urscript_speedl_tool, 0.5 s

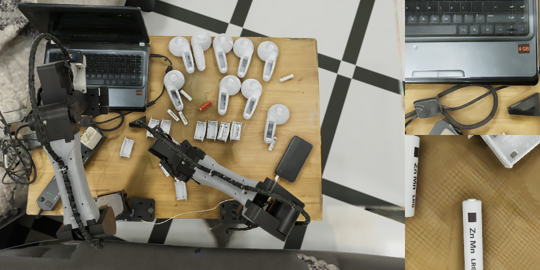R -86 1206 182, -21 95 24, 76 0 65, 25. L -292 957 300, -1 88 48, 100 2 -3, 93. Camera 1263, 0 98 20, 100 0 0

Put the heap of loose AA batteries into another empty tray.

speedl(in_tool([-0.003, -0.001, 0.052, 0.03, 0.00, -0.06]), a=5) # right
rq_move(184) # right
speedl(in_tool([0.000, 0.000, 0.000, 0.00, 0.00, 0.00]), a=5) # left
rq_move(0) # left
